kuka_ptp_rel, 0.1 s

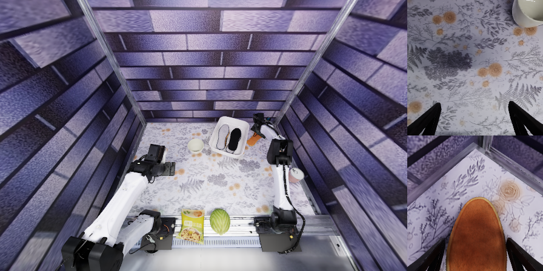R joints -3 153 133 -38 26 38, 618 -410 21, 45 -47 -76, -74 -67 -2, 83. L joints -10 62 51 -55 -3 -9, 245 273 144, 42 0 -91, -1 -100 0, 94. Camera -56 59 798, 64 0 -77, -1 -100 0

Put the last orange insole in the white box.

R: PTP_REL {A1 0.02, A2 -0.12, A3 -0.10, A4 0.05, A5 0.05, A6 -0.12}
R: GRIP(77.8)
L: GRIP(94.2)
